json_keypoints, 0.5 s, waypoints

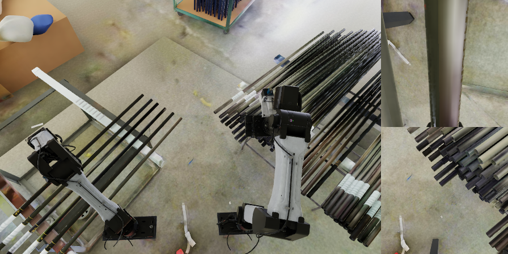R 274 -274 322, 48 -1 -87, -1 -100 1, 95. L 265 500 -7, -22 -25 -94, 59 74 -33, 18. Camera -100 -19 978, 50 -1 -86, -4 -100 -1
{"right": {"points": [215.8, -272.8, 426.6, 274.3, -216.6, 321.3, 273.4, -331.2, 322.0]}, "left": {"points": [291.4, 529.4, 106.6, 276.1, 513.4, -12.8, 254.0, 485.7, -0.3]}}

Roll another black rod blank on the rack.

{"right": {"points": [215.8, -272.7, 426.7, 274.3, -216.5, 321.3, 273.4, -331.1, 322.0]}, "left": {"points": [262.5, 492.4, 122.4, 294.8, 531.1, 12.8, 280.4, 512.9, 4.9]}}
